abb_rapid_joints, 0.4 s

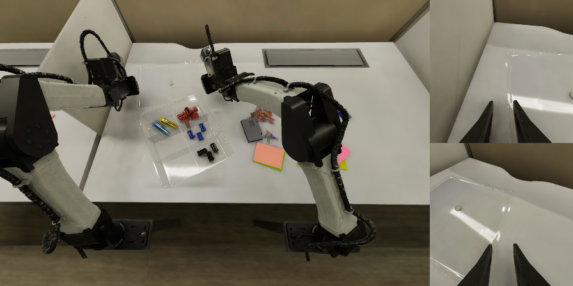R joints 32 145 115 -5 1 0, 577 44 54, 71 41 -57, 51 -86 2, 34. L joints 5 122 73 12 -3 -3, 558 369 46, 79 12 -60, 16 -99 1, 32. Camera 57 5 554, 41 1 -91, 1 -100 -1
T_ROB_R: MoveAbsJ [31.9,145.3,115.0,-4.9,1.2,-0.3], vmax, fine, tool0;
T_ROB_R: g_MoveTo 33.7;
T_ROB_L: MoveAbsJ [5.0,122.3,73.3,12.1,-2.7,-2.7], vmax, fine, tool0;
T_ROB_L: g_MoveTo 32.3;

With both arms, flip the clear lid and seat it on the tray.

T_ROB_R: MoveAbsJ [31.2,147.6,116.0,-3.4,0.8,0.8], vmax, fine, tool0;
T_ROB_R: g_MoveTo 32.8;
T_ROB_L: MoveAbsJ [4.6,124.6,74.8,14.4,-3.7,-3.2], vmax, fine, tool0;
T_ROB_L: g_MoveTo 31.7;
